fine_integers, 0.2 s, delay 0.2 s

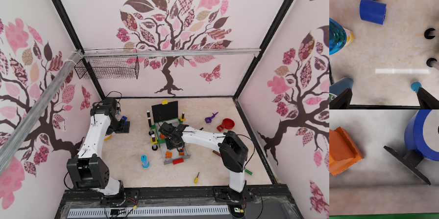R 268 2 71, 25 5 -97, 23 -97 1, 33. L 301 315 195, 20 1 -98, 1 -100 -1, 94. Camera -125 60 888, 64 -1 -77, -3 -100 -1
26797,192,7143,-30737,-3663,-4009,3335,30138,31544,19528,-31158,-79,-3153,9390

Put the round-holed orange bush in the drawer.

26838,216,7108,-30724,-3694,-4025,6190,30151,31525,19547,-31160,-79,-3170,9388
